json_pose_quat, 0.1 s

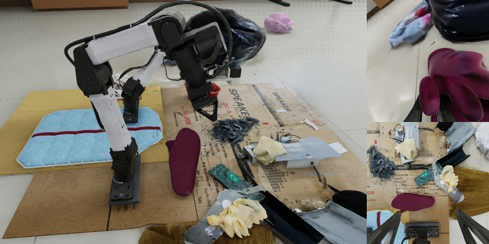R 273 -268 314, 42 1 -91, -2 -100 -2, 92. L 340 708 42, -25 81 -53, 93 4 -38, 18. Camera 132 -910 687, 9 84 -54, 99 -10 0
{"right": {"position": [0.273, -0.268, 0.314], "rotation": [0.010, -0.976, 0.014, -0.217], "gripper": 0.092}, "left": {"position": [0.340, 0.708, 0.042], "rotation": [0.447, -0.664, -0.567, -0.193], "gripper": 0.018}}

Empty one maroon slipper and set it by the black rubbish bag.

{"right": {"position": [0.273, -0.268, 0.315]}, "left": {"position": [0.338, 0.709, 0.040], "rotation": [0.455, -0.661, -0.565, -0.191], "gripper": 0.000}}
